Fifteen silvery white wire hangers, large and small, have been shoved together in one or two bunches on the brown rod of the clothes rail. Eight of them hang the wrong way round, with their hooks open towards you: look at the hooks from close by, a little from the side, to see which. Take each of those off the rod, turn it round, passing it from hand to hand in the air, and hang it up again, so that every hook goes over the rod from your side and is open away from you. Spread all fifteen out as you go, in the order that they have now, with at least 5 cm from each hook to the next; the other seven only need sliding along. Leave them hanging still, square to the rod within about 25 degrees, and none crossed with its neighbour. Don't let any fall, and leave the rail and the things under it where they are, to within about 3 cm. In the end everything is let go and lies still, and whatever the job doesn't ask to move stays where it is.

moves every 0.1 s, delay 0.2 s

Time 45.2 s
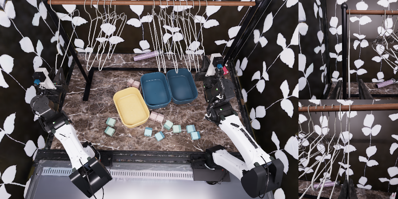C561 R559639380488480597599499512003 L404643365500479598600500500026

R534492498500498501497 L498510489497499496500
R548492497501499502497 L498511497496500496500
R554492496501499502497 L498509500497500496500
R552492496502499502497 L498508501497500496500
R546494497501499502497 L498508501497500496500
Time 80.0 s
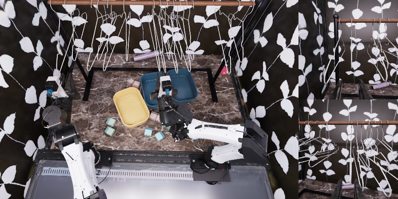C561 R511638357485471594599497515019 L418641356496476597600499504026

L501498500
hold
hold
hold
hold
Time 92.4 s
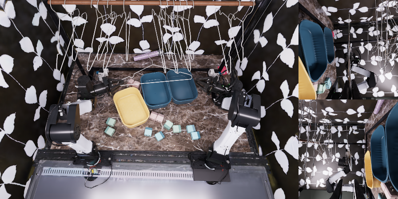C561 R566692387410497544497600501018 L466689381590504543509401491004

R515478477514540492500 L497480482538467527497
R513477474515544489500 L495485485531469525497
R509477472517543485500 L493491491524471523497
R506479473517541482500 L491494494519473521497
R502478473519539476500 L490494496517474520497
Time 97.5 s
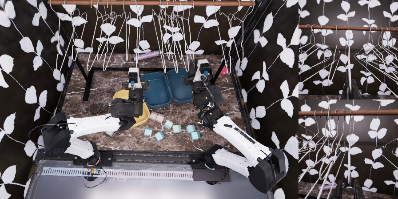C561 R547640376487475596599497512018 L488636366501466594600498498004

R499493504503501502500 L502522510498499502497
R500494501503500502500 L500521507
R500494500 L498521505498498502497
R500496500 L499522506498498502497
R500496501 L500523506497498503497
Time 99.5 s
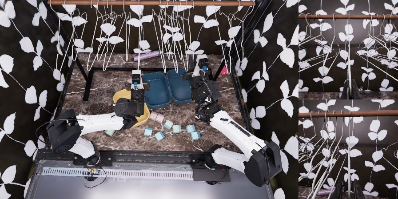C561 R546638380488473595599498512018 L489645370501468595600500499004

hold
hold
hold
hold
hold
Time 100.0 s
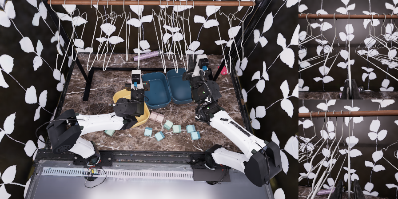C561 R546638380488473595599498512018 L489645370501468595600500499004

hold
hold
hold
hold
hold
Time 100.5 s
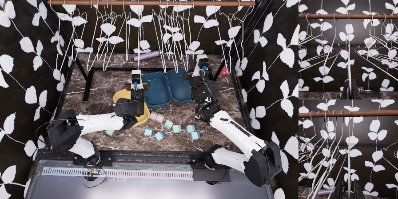C561 R546638380488473595599498512018 L489645370501468595600500499004

hold
hold
hold
hold
hold
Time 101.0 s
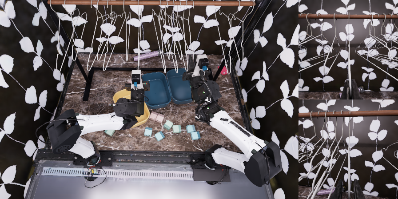C561 R546638380488473595599498512018 L489645370501468595600500499004

hold
hold
R501499500499501500481 L500500500500500500533
R501498500499502500481 L499500500500500500533
R501498500499501500495 L498500494499499501523
R499499499500500499500 L497501489
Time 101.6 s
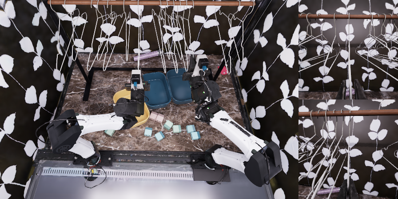C561 R546639380488473596599498512004 L489645370501468595600500499024

R501498499500498498500 L496501475497501501500
R501496498500497497500 L495501462497502500500
R505493499499496495497 L494503458496505494500
R508490498498495495497 L493506461495506488500
R512487500497495496497 L493515472494508480500
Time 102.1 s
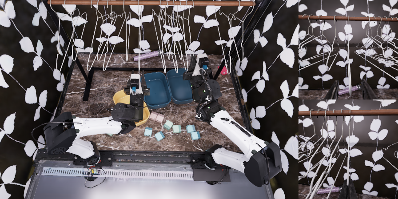C561 R547638381487474596599497512003 L489644363504469595600498495036

R512485501497495497497 L494520479494510473500
R512484504495496500497 L495524490494512465500
R511486506494497503497 L496525495495514459500
R509490508491498506497 L497526503496516455500
R507494510490499507497 L499527508497517453500
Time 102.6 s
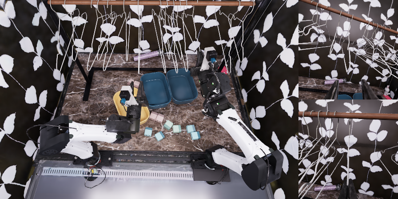C561 R553633383485479597599494515003 L488649353508473596594470484036

R504502509489499509497 L503526515497519455500
R504508506488500510497 L506525520498520457500
R501517502488500513497 L509522523497524460500
R500522499488500516497 L513523524496527462500
R496530494487498520497 L517520526495532464500
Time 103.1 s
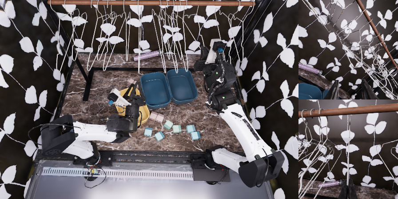C561 R557632387486490599599506514003 L485657358509471595558424472036

R494536491486497523497 L521518527494536465500
R488544486486495525497 L523515529492541468500
R484545482486492526497 L525512530491546470500
R479544478487488528497 L524507530492549475500
R476543476487485529497 L525502529493551478500
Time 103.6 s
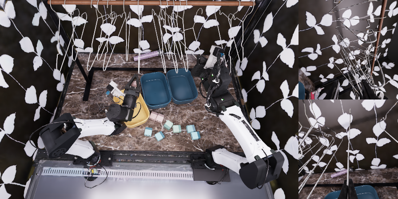C561 R555646385484505599594531513003 L485660371525466591507407464036

R472541473489479527497 L525499527495551483500
R469538472490474526497 L524498524497552486500
R470529471493469524497 L524507523497551494500
R473521471496466523497 L523515521498549501500
R478513471497463524497 L521530517497547512500
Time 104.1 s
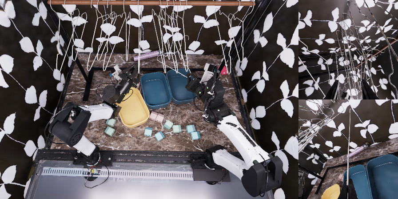C561 R547669377462519591576562519003 L488663389558464573469407480036

R480509469497460525497 L519543513497545521500
R483507472494459527497 L514549508497541525500
R484509474490458528497 L510553506495537527500
R484509478484460528497 L507547503496530524500
R484508480481462527497 L504539502497524520500
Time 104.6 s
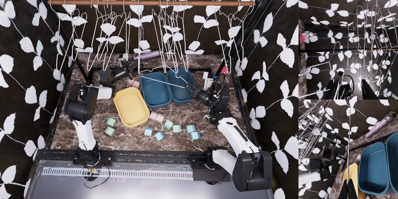C561 R545681372428513568543585529003 L492674402591479536478402498036

R485504483482468523497 L502530501498517514500
R487503486483474518497 L501525502498511510500
R490498489489481513497 L500520503498507506500
R492496492493486509497 L499515504499504504500
R494494496498491505497 L499511504
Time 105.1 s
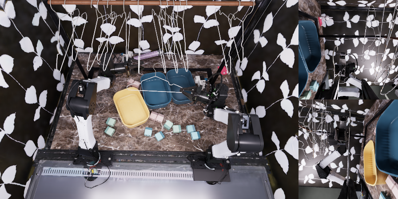C561 R541691371407502536504600506003 L493682404599498513497400501036

R496494498501494502497 L499507504
R497493498503496501497 L499506504
R498496498503498500497 L499506505
R498498498503498500497 L499505505
R499498498503499500497 L499505505
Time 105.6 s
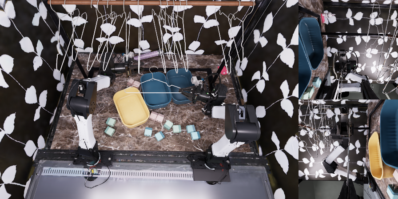C561 R540691371404498528497600498003 L493684404600500510500400502036

R499498498503499500497 L499505504
R499498498503499500497 L499504503
R499499499 L500502502
hold
hold
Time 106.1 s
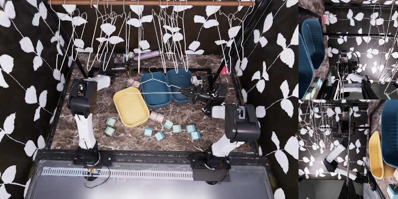C561 R540690371404498527497600499003 L493685405600500510500400502036

hold
hold
hold
hold
L502505500
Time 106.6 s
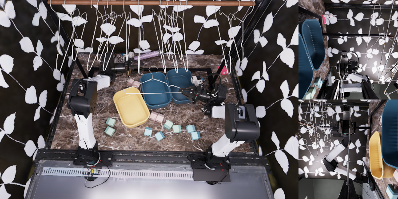C561 R540690370404497527497600500003 L493685405600501510500400502036

L504511501500500502500
L512515503
L519516504499500503500
L528512506
L537508504
L536504502500502501500
L530502500
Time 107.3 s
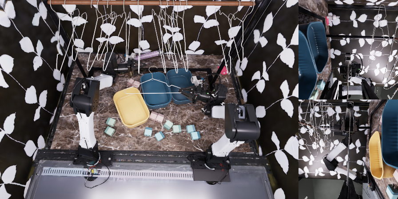C561 R540690370404497527497600500003 L497690407599503510503400503036

L517502500
L508502500
L504502500
L503502499
L503501499
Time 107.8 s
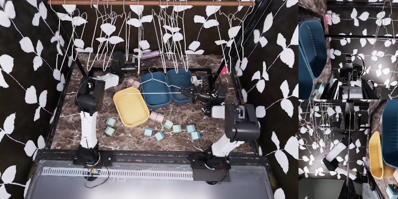C561 R540690370404497527497600500003 L505690407600504509503400502036

L503501498
L503501498
L502500499
hold
hold
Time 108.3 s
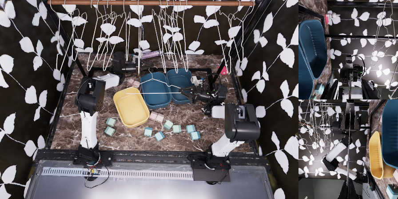C561 R540690370404497527497600500003 L506691407600504509504400503036

L499500500500501499464
L499500500500501499464
L499499500500500499485
L499498500
L499498500
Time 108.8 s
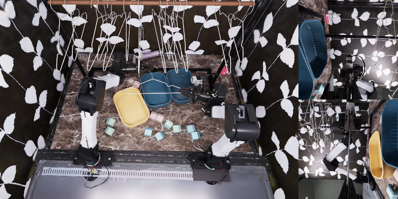C561 R540690370404497527497600500003 L506691407600504509504400503004

L499498500
L499498500
hold
hold
hold
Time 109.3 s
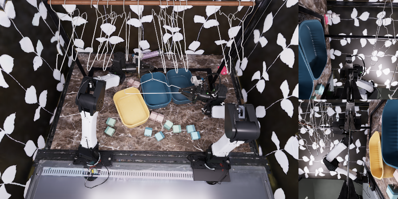C561 R540690371404497527497600500003 L506691407600503509503400502004

hold
hold
R500500499500500500533
R499500498500499500533
R505501495500499500523
R510501493500498499500
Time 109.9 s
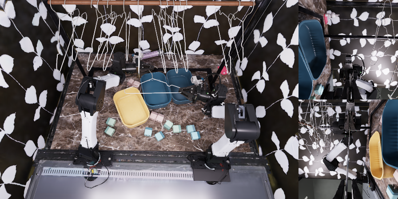C561 R540690371404497527497600500024 L506691407600503509503400502004

R524501491501501499500 L500501500
R536502489502504498500 L500500502501499501497
R535501488510507496500 L496498506502492500497
R528499487518508494500 L492497510502486500497
R516500488528508490500 L480494513502473500497
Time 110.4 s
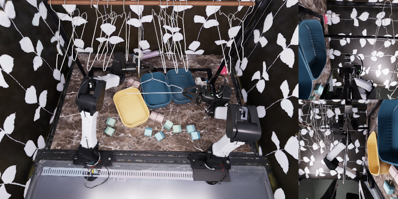C561 R548691369405498530498600500035 L506691407600503510503400503004

R509503489534509487500 L470482516504462500497
R502504491542510483500 L457470512507451499497
R498506493547512479500 L449463511509444499497
R493507497550513476500 L445466506509442499497
R490507499551513473500 L448471502508443499497
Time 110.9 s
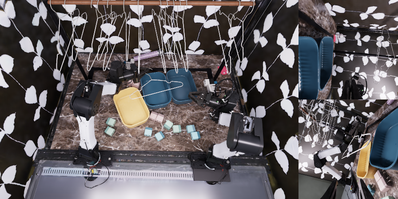C561 R552691364407499538513593534035 L497696409589509545505401510004

R487507502551513470500 L450475497507445499497
R487508505551515468500 L449477495507446499497
R486508508550516465500 L449477491507447499497
R487509510550517462500 L450477488508448499497
R488506513550518459500 L453478484507448498497
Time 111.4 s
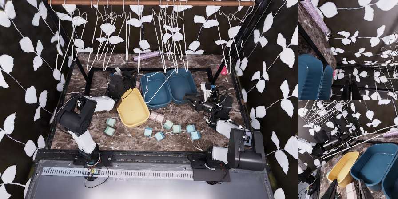C561 R545691361412502548543547577035 L483693405544509589505400508004

R490506514550519457500 L455479481507449498497
R492503515550520454500 L461481479506451498497
R494500516550521452500 L465482478505454498497
R496494517550521451500 L475485483504461498497
R498487518550521450500 L484488487503468499498
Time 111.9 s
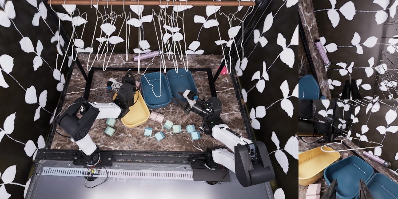C561 R534691362422508562557471576035 L472690398491504600503400504004

R499479517548521452500 L491492492502478500498
R498471515547520454500 L496494495501485500498
R499469512542518460500 L499494498500492500498
R500470510536517465500 L502495501500497500498
R501474508529514473500 L503496501
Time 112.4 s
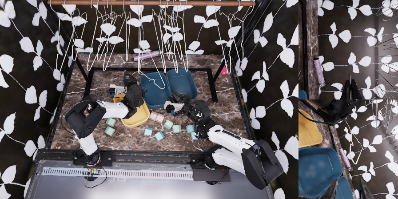C561 R527689363437510577528410534035 L469687394461501592501400501004

R500476507523512479500 L504497501
R501479506516508488500 L504497502
R500480504512506494500 L504497502
R502482504508504499500 L504497502
R502484503506503501500 L504498501
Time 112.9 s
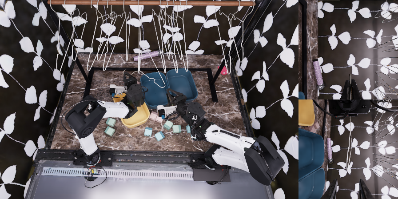C561 R524685364446507584498400507035 L468686394460501592500400501004

R502484504505503503500 L503500501
R502484504504503504500
R502484504504502504500
R502484503504502504500
R502486503504502504500
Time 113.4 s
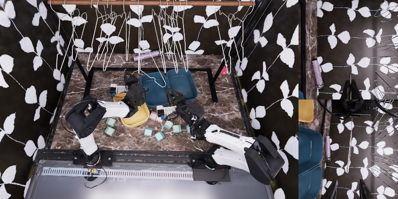C561 R524684364447507585494400504035 L469685394460501592500400501004

R502490502503502503500
R501494501
R500498501
hold
hold
